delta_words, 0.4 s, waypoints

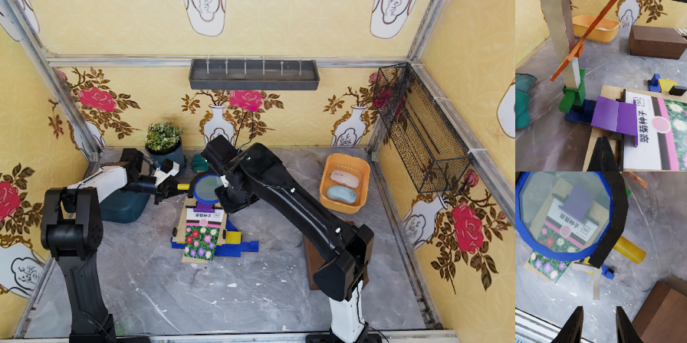R -46 636 434, -12 94 33, 86 -6 50, 30. L -225 768 567, 92 37 11, 13 -3 -99, 0. Camera 902, 1 76 65, 100 -1 0

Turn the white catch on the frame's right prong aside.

R left 5 down 21 away 8 ccw 1 tipleft 1 open 1 L right 0 tipaway 0
